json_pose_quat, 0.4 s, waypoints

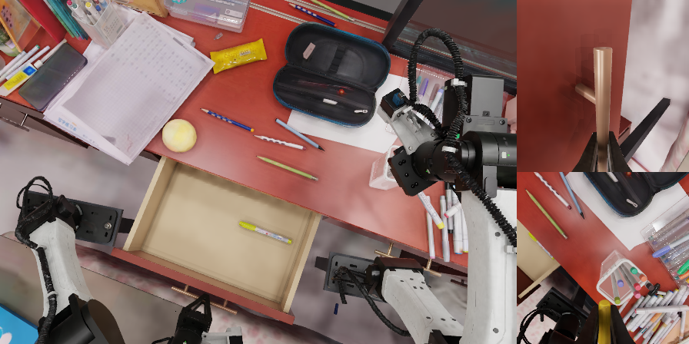R 206 -282 370, 17 14 -98, 67 -74 1, 11. L -124 21 68, 70 -10 -71, -70 11 -71, 9. Camera 28 -74 1027, 17 3 -99, 20 -98 0
{"right": {"position": [0.206, -0.282, 0.370], "rotation": [0.037, -0.928, -0.357, -0.103], "gripper": 0.011}, "left": {"position": [-0.124, 0.021, 0.068], "rotation": [0.252, -0.600, 0.702, -0.288], "gripper": 0.009}}

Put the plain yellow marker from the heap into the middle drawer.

{"right": {"position": [0.132, -0.147, 0.330], "rotation": [0.049, -0.860, -0.501, -0.082], "gripper": 0.000}, "left": {"rotation": [0.253, -0.600, 0.702, -0.289], "gripper": 0.000}}
